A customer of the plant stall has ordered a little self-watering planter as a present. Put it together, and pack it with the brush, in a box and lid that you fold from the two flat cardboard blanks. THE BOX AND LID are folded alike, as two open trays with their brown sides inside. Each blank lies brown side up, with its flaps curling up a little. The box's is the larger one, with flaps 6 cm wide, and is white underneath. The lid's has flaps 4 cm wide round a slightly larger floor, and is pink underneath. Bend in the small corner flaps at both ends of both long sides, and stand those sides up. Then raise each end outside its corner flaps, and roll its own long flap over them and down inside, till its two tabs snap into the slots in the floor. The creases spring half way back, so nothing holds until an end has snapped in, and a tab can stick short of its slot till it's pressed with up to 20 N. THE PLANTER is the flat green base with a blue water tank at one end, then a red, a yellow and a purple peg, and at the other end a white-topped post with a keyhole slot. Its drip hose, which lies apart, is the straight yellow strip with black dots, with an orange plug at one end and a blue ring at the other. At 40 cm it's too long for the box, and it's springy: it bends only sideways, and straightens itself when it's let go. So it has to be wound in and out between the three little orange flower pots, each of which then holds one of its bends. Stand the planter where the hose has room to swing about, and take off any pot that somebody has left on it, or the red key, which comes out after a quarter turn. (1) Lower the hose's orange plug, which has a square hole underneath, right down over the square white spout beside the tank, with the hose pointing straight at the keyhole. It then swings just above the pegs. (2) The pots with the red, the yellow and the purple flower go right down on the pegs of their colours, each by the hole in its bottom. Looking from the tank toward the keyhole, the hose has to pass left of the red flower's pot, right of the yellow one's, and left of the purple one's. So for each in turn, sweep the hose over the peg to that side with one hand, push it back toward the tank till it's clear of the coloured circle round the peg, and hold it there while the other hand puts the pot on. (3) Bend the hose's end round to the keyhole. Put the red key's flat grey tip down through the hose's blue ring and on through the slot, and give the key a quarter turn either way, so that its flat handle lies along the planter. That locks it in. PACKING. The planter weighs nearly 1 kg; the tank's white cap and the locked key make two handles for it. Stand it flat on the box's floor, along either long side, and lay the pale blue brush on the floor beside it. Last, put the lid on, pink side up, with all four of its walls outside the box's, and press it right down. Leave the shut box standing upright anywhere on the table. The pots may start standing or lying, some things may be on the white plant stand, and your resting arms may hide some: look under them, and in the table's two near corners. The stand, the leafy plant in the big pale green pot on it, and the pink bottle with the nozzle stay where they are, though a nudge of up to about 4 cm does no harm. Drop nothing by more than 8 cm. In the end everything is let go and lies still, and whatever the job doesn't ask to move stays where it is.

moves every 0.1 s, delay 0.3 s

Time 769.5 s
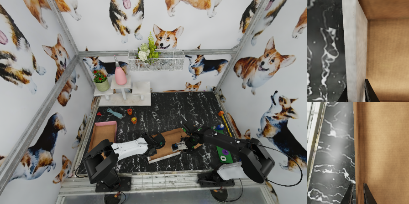C549 R547714327464592487472502596028 L492717327493598521596501528013

R491483499500499507500 L486501502503500502493
R490483501501499507500 L485504499501499503493
R491484502502500506500 L483506497499499505493
R493486502502500505500 L484506497498500506493
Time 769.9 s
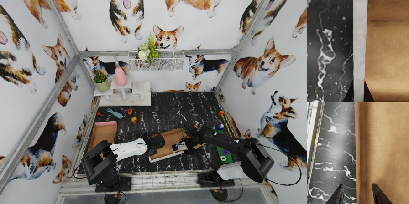C549 R548714326465593486472504596043 L492717327496597523596498528008

R494487502502500505500 L484506497498500506493
R494488502502500505500 L484506497499500506493
R494488503502500505500 L484506497499500506493
R494488503502500505500 L484506498499500506493
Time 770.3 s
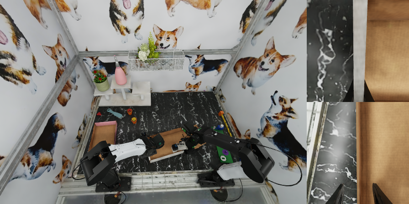C549 R547713326464592486472504596043 L492717327497597523596496528008

R494488503503500505500 L484506498499500506493
R494488503503500505500 L484506497499500506493
R494489503503500504500 L484506497499499506493
R494489503502500504500 L484506497499499506493
R494489503502500504500 L484506497499499506493
R495489504502500504500 L484506497499500506493
R495489504502500504500 L484506497499499506493
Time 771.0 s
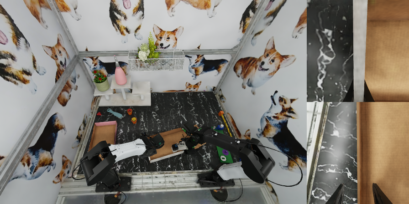C549 R547713325463592485472504596043 L492717327497597523596496528008

R495489504502500504500 L484506497499500506493
R495490504502500504500 L484506497499500506493
R495490504502500504500 L484506497499500506493
R495491503502500504500 L484506497499500507493
R496492503502500504500 L484506497499500507493
R496492503502500503500 L484506498499500507493
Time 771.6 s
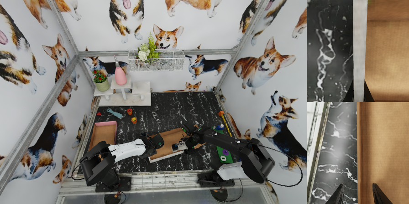C549 R547712326463592485472504596043 L492717327498597523596496528008

R496492503502500503500 L484506498499500507493
R497492503503500503500 L485506498499500507493
R497492503502500503500 L485506497499500507493
R497492503502500503500 L484506498499500507493
R497493503502500503500 L484506498499500507493
R497493503502500503500 L484506498499500507493
R497493503502500503500 L484506497499500507493
R506494505502500503500 L485506497499500507493
R516496507503500503500 L485505497499500507493
R524498507503500502500 L485505498499500507493
R528502504 L485505498499500507493
R530505499 L485505497499500507493
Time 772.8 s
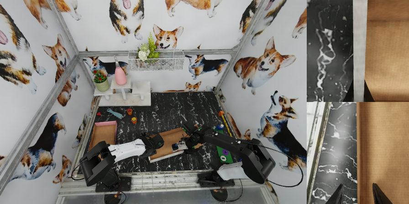C549 R547711326462591486472503596043 L492717327498597523596495528008

R531506498500497500500 L485505497499500507493
R530505498500496501500 L485505497499500507493
R529505498500496501500 L485505498499500507493
R529505499499495501500 L485505498499500507493
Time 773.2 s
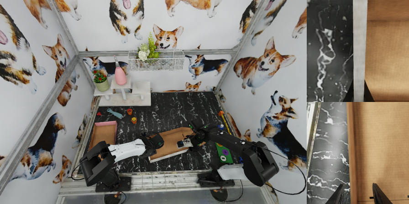C549 R555711330460591490476500597043 L492717327498597523596495528008

R529506498499495501500 L485505497499500507493
R522506503498494501500 L485505497499500507493
R515506508498494501500 L485505497499500507493
R504503516499495501500 L485505497499500507493
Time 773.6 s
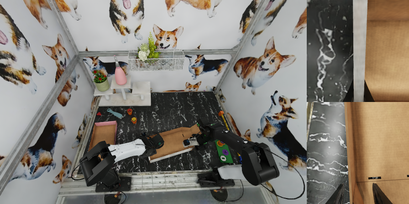C549 R565712333460591491477499597043 L492717327498597523596495528008

R497500522500496501500 L485505498499500507493
R491499525500497501500 L485505497499500507493
R488500525 L485505497499500507493
R484499524 L485505497499500507493
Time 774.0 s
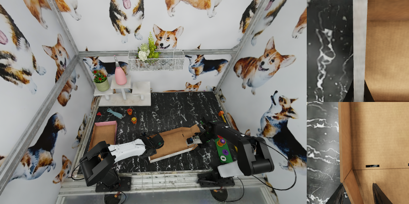C549 R570714337460591489474501597043 L492717327498597523596495528008

R482497525 L485505498499501507493
R485485527 L485505498499501507493
R490474527 L486505497499501507493
R494468526 L486505497499501507493
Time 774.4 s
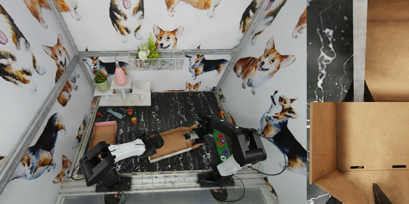C549 R566714345461591487472502596043 L492717327498597523596495529008

R496468523497501500500 L486505498499501507493
R496482526494501500500 L486505498499501507493
R495494532493501500500 L486505498499501507493
R494502538493501499500 L486505497499501507493
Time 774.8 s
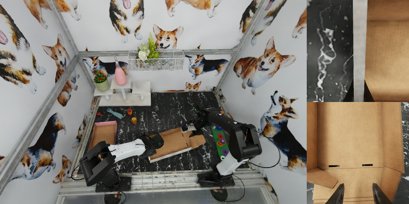C549 R562705357460591493472495596043 L492717327498597523595495529008

R494504541494500500500 L486505498499501507493
R495506537495500500500 L486505498499501507493
R496509532496500500500 L486505498499501507493
R499517515495500500500 L486505497499501507493
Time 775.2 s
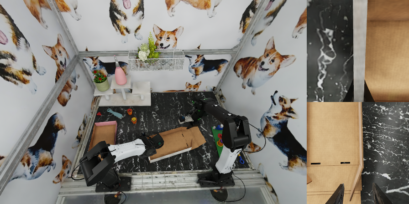C549 R559702371460591491472497596043 L492717327498597523596496529008

R501522504496500500500 L486505498499501507493
R503525497496500500500 L486505498499501507493
R502528497 L486505498499501507493
R504527491 L486505497499500507493
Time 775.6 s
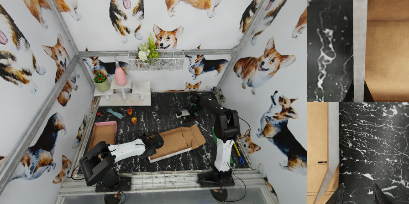C549 R557705382460591490472498596043 L492717327498597523596496529008

R505524484 L486505497499500507493
R506515477 L486505498499500507493
R506503476 L486505498499500507493
R503492477505500501500 L486505497499500507493
